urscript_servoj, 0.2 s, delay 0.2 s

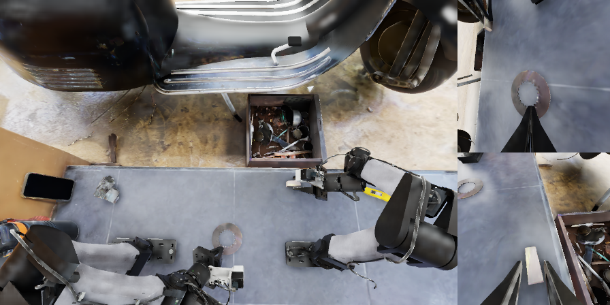R joints -22 101 41 -48 -47 -114, 217 -219 19, 7 76 -64, 99 -10 -2, 34. L joints -116 74 26 -26 -39 -15, 7 31 37, 47 -47 -75, -86 -4 -51, 0. Camera 87 1 775, 30 1 -95, 2 -100 -1
servoj([-0.3873, 1.7657, 0.7124, -0.8432, -0.8141, -1.9960]) # right
rq_move(160) # right
servoj([-2.0316, 1.2855, 0.4517, -0.4484, -0.6732, -0.2664]) # left
rq_move(255) # left

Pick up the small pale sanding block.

servoj([-0.3873, 1.7675, 0.7096, -0.8371, -0.8141, -1.9964]) # right
rq_move(174) # right
